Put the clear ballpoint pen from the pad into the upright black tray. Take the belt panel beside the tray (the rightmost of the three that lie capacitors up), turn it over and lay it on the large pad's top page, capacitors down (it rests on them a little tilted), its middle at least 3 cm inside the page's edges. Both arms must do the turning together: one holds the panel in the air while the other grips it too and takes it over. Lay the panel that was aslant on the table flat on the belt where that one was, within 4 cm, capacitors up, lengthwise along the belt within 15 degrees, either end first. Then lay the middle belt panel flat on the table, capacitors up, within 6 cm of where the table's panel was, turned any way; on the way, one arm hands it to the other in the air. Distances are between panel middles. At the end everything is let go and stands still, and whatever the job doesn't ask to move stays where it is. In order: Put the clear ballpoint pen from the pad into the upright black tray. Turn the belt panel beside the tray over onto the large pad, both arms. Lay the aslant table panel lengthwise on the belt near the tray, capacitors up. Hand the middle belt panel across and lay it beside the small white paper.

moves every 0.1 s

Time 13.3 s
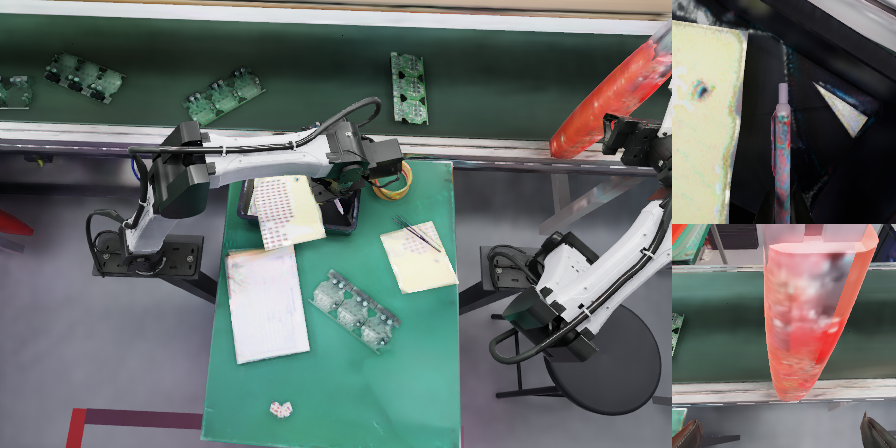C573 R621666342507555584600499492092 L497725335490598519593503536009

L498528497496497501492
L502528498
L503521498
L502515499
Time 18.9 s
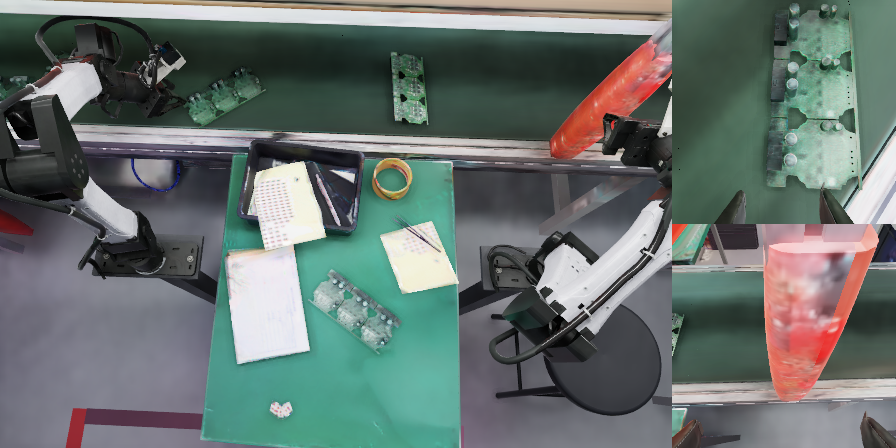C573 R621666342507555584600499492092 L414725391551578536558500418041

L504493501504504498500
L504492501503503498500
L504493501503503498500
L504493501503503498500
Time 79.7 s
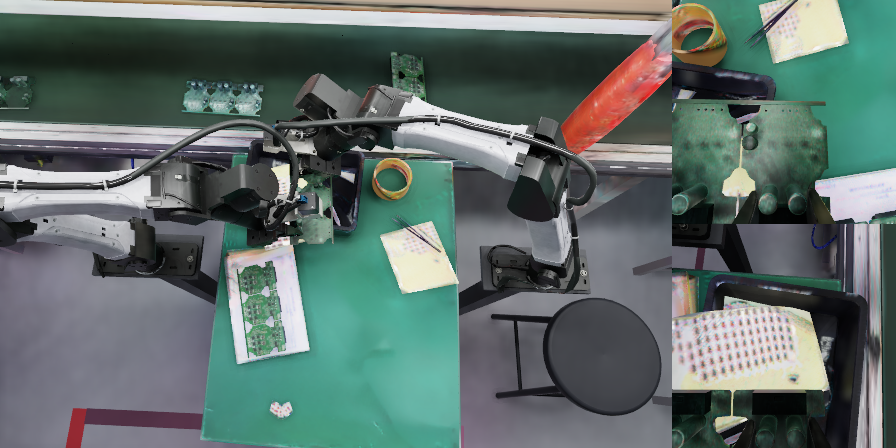C573 R482705339445584501499497600027 L484705309562579500502499400026

R500499500500500501485
R500499500500500500485
R500499500500500500492
R500499500500500500492
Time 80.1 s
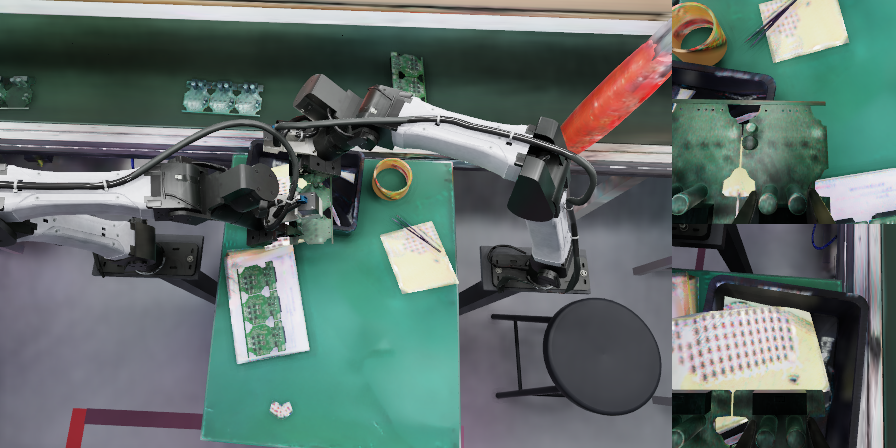C573 R482705339445583501498498600026 L484706309562579500502499400026

R500499500500500500492
hold
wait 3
L501500500500500500525
L500500500500500500525
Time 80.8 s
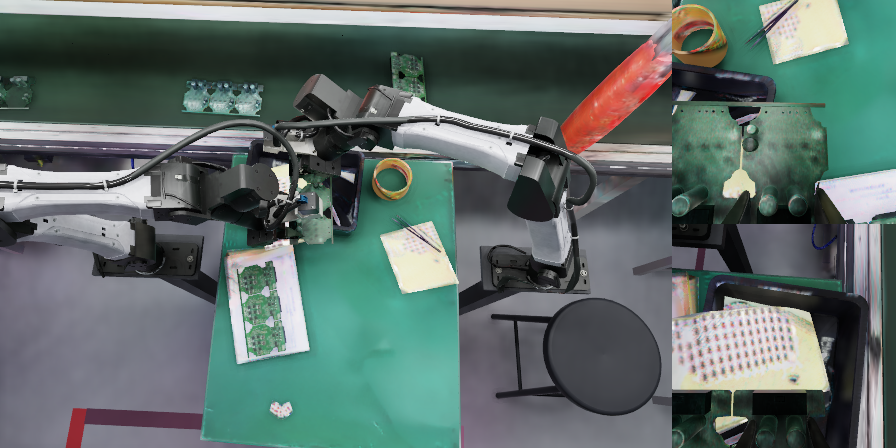C573 R482705339445583501498498600026 L484705309562578501502499400042

L500501500500500501515
hold
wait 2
L495494499
L490488499
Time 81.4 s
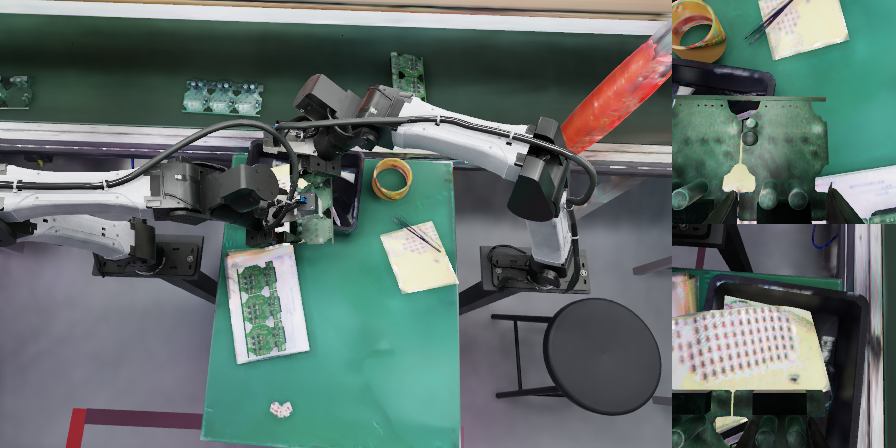C573 R482705339445584501498498600026 L482706309560580500502499400050

R500498500 L484475499
L481464499501500496500
R508490494501498504490 L481463496501501496500
R516482487501496507490 L482468494501501498500
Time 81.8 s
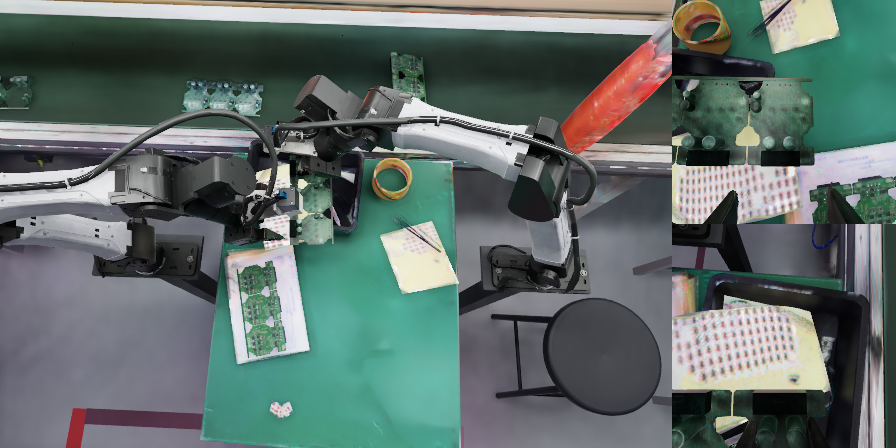C573 R483707339445584501498498600026 L475697308560580500502499400050

R527484478500492507490 L485476491500501500500
R530481471499489509490 L487481490499501501500
R529484465499486510490 L492483489499501502500
R528492461499485508490 L496484491499501502500
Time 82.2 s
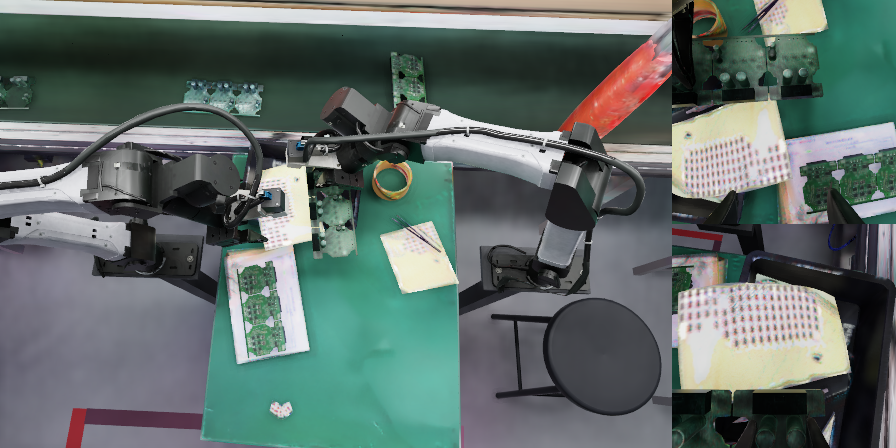C573 R492706331441581496490497599026 L470691305558581498499498400050

R524497456499483506490 L499484495
R520498453500482505490 L500487497
R515496452501481504490 L502491499500500502500
R513494452501481504490 L503494500
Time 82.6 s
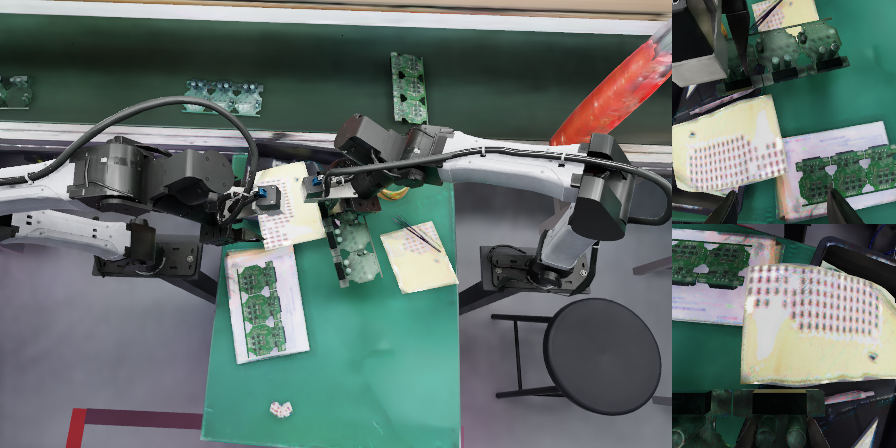C573 R497709317442580486473497596026 L470686304558581498499498400050

R510493452502481503490 L503497501
R510494452502482502490 L502500502500501501500
R509498452502482501490 L500504503
R508502453502482499490 L499507504
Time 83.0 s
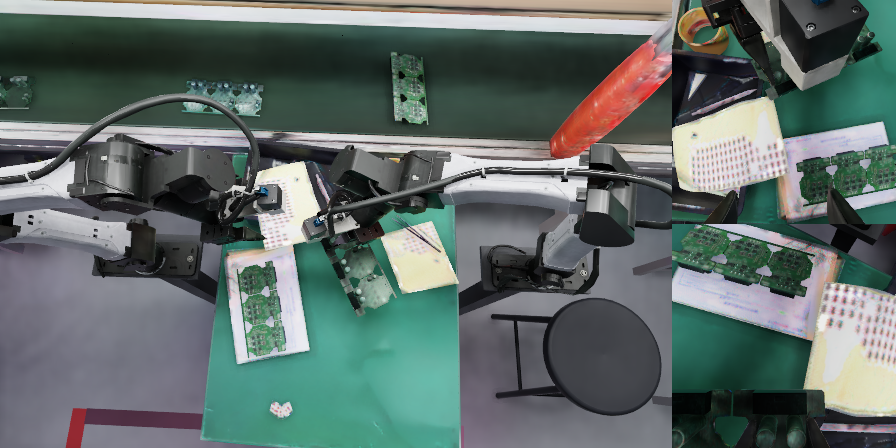C573 R497709304445581479457495590026 L470685305558581498499499400050

R509511458501482498490 L499508505500500501500
R507520462500483497490 L499510504
R506522472499487496490 L499509502
R506530474499486495490 L499510502499500500500
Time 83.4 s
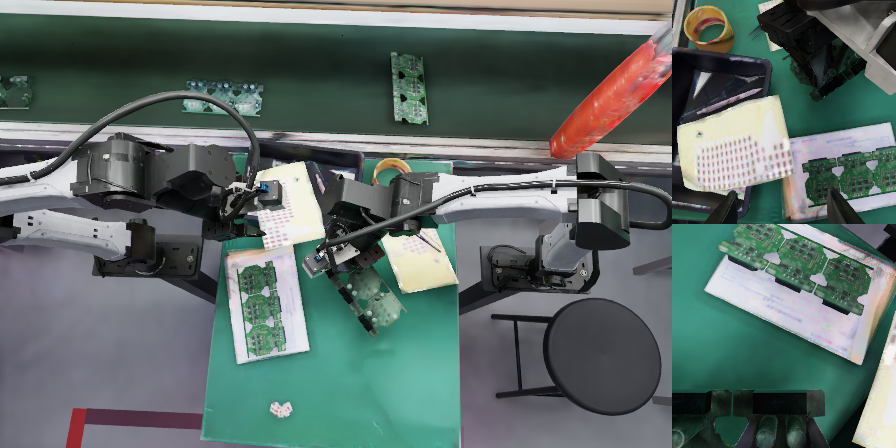C573 R498713292452583471442495581026 L470686307558581500500500400050

R505533473499484496490 L500511502
R501534471499483497490 L499514502
R497533471499482498490 L500515502500501500500
R499530476499485498490 L500514502
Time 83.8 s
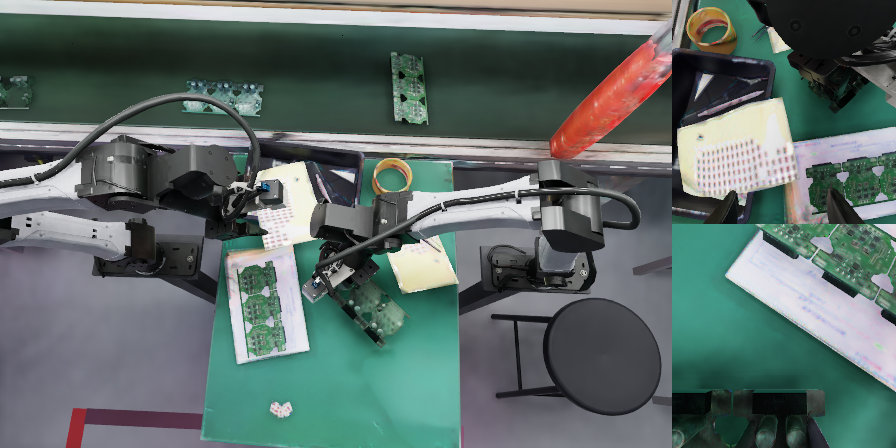C573 R498726284464586465429499570026 L471689308560580501501500400050

R498524481498488500490 L500511501499501500500
R497516486498491501490 L500510501
R498510488498494501490 L500509500
R500510491498496501490 L500508499499501500500
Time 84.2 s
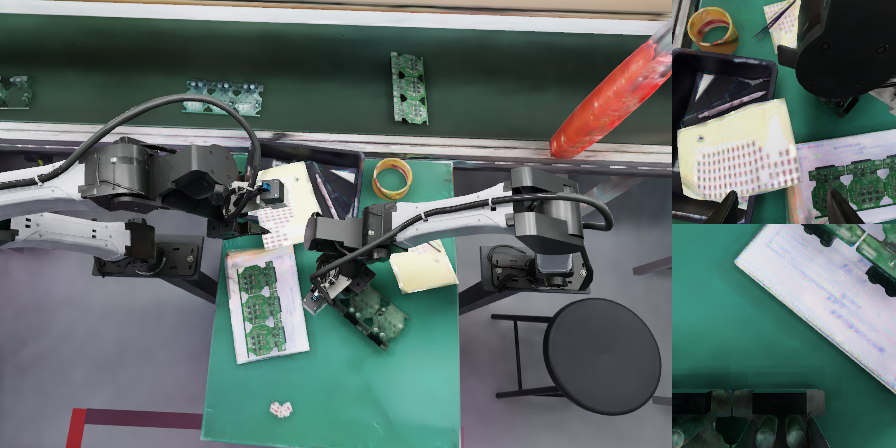C573 R497733281468587463424500565026 L471690309561580501501500400050

R500508492497497501490 L501506499
R503509494497498500490 L501506499
R506512494497498499490 L502505499499500500500
R507513495498498498490 L502505500
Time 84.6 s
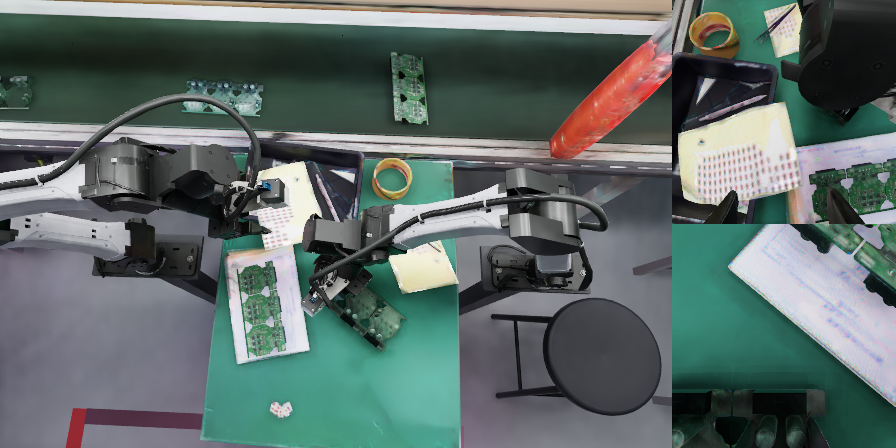C573 R496734281466586462424498564026 L472689309562579501501500400050

R509514495498498498490 L502506499
R509514495498498498490 L502506499
R508510495498498498490 L501506500
R507507495498499498490 L501506500
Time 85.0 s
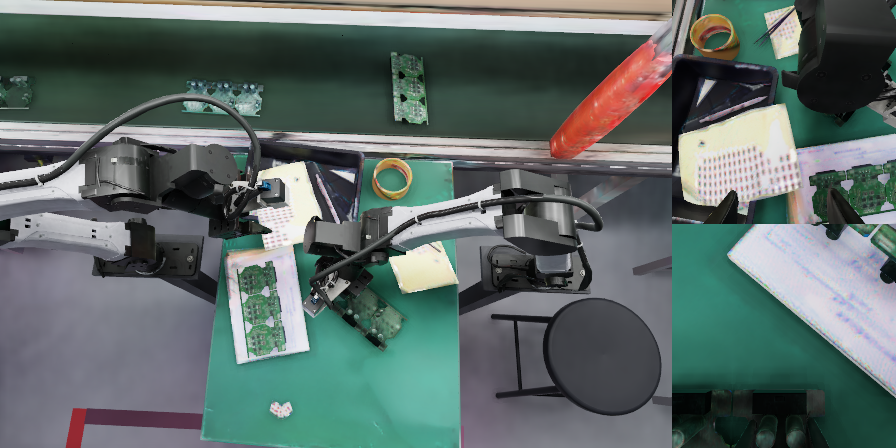C573 R497737281467587462423499564026 L472689309562578501501500400050

R506505495497499499490 L501506499
R506505495498499499490 L501506499
R506505495 L501506499
R507505495 L500507499
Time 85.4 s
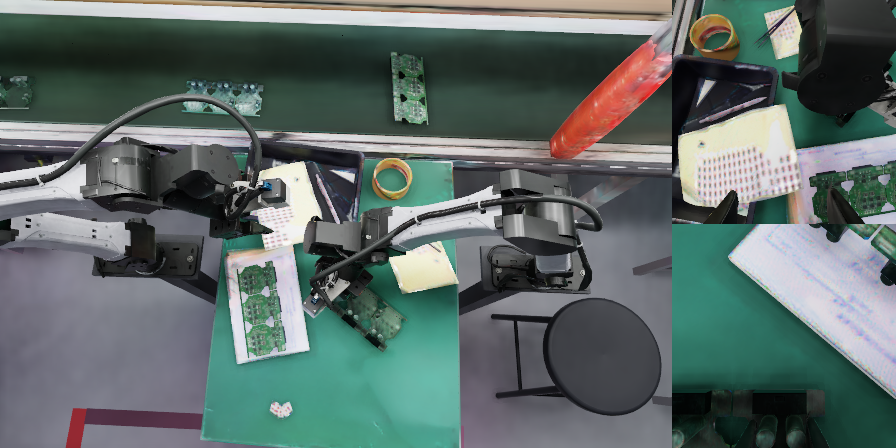C573 R497737280467586461423499564026 L472690309562579501501500400050

R507505496 L500506499
R506504497 L500503499
R506504497
R506504497
R506504497
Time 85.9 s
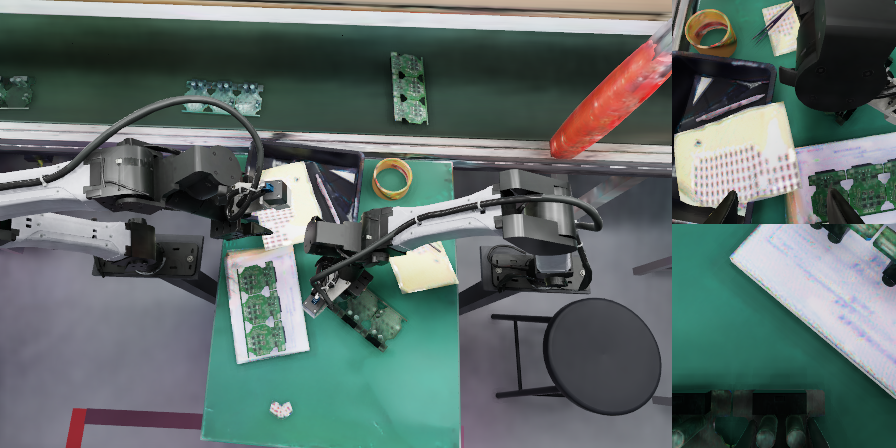C573 R497737280467586461423499564026 L472691308561579500501500400050

R506504497499499498526
R506504497499499498526
R504502497499499499516
hold
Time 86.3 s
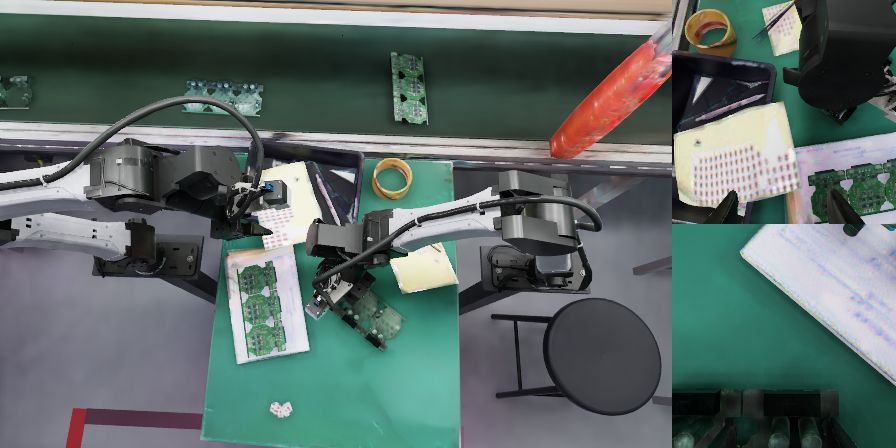C573 R498739279468586460422501563051 L472691308561579500501500400050

hold
hold
R498489503500500502500
R498478504500500504500
R497465509501500506500
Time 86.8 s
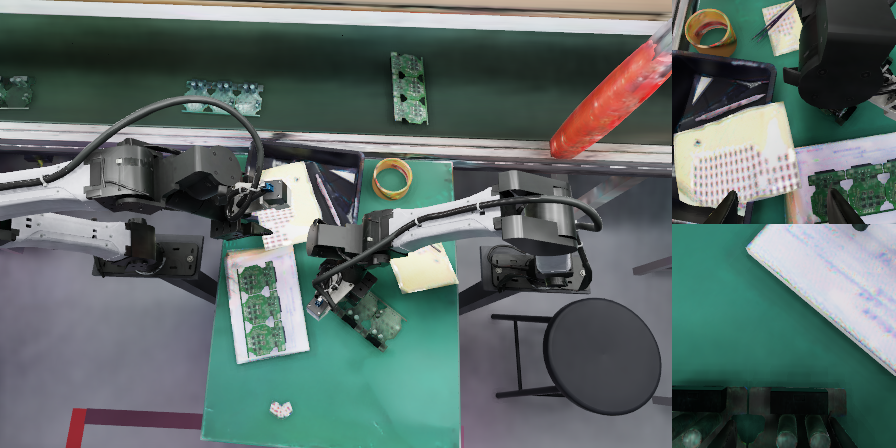C573 R500738279470586459422503563051 L472691308561579500501500400050

R494451513501500509500
R495446516501500510500
R494448520500501509500
R496458519500501507500
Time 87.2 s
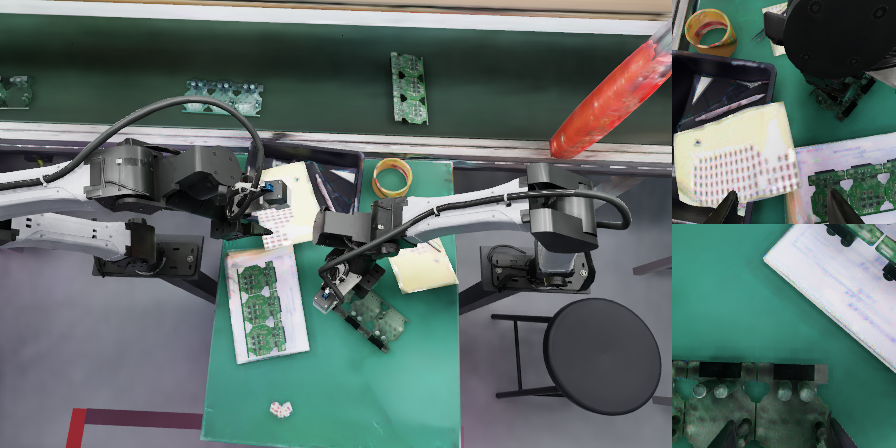C573 R502729282470586459422502562051 L472691308561579500501500400050

R496468516500501506500
R497473513501500506500
R497474512501500505500
R495474511501501506500
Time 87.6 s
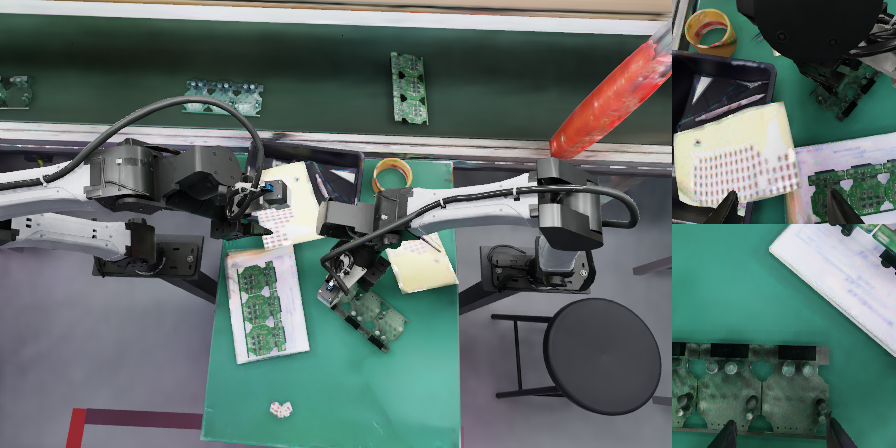C573 R505727284472587459422504562051 L472691308561579500501500400050

R494476510501501506500
R496479510500501505500
R496481510500501504500
R494481509500501505500
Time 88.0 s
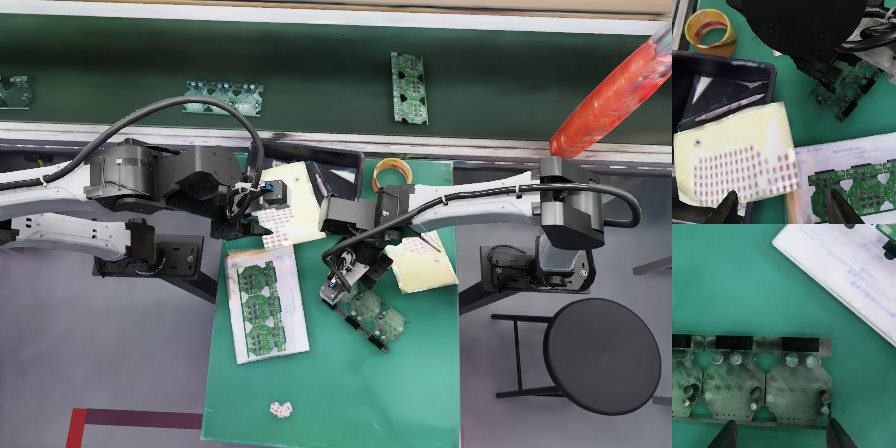C573 R506726285474587458422506562051 L472691308561579500501500400050

R492480508501501506500
R491480507501501506500
R491480507501501506500
R491480507501501506500
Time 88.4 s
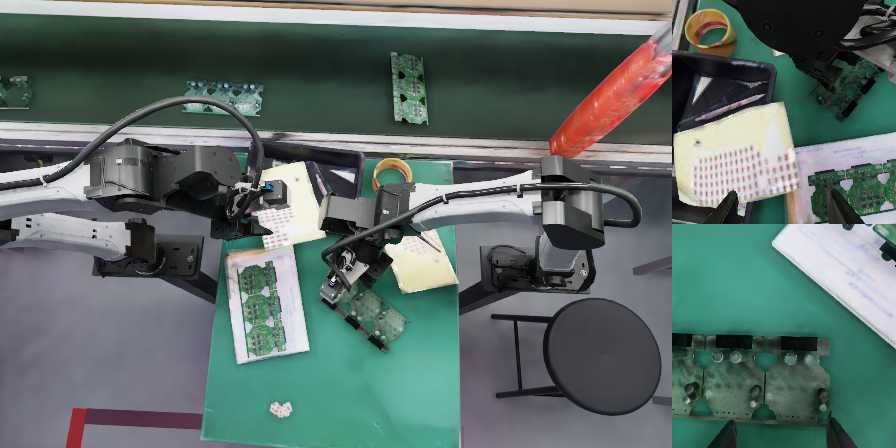C573 R506725285473587459422505562051 L472691308561579500501500400050

R493483506501501506500
R496489504500501504500
R498496502
hold
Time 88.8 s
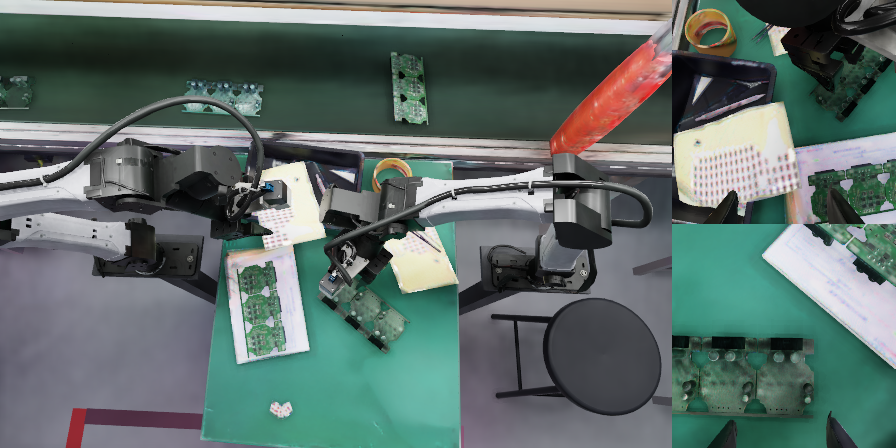C573 R505721287469586459422501563051 L472691308561579500501500400050

hold
hold
hold
hold
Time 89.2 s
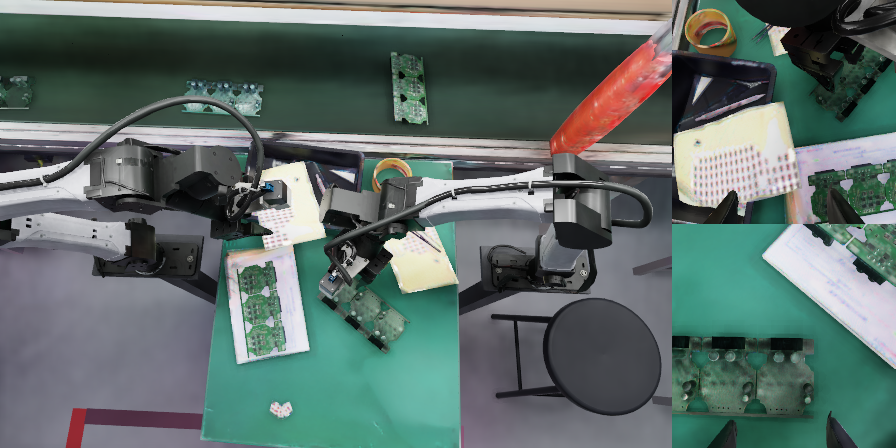C573 R505721287469586459422501563051 L472691308561579500501500400050

hold
hold
hold
hold
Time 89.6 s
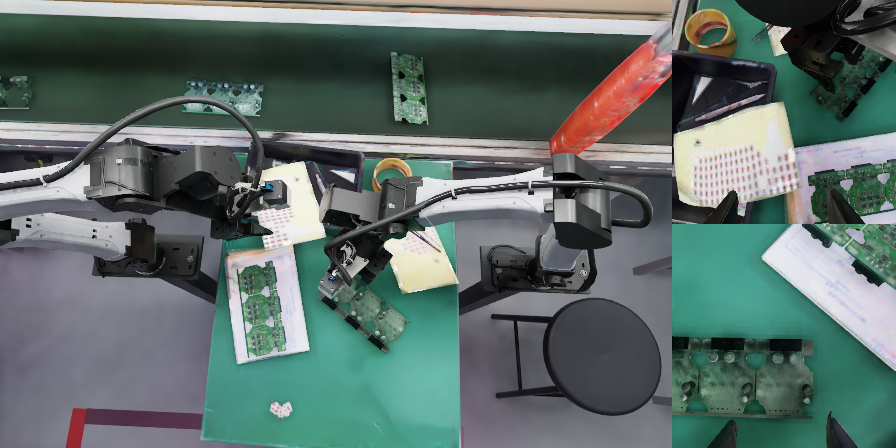C573 R505721287469586459422501563051 L472691308561579500501500400050

hold
hold
hold
hold
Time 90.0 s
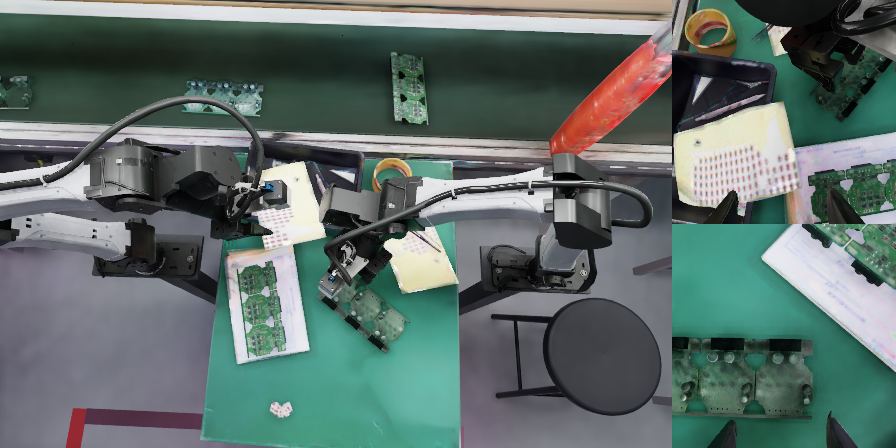C573 R504721287468586459422501563051 L472691308561579500501500400050

done
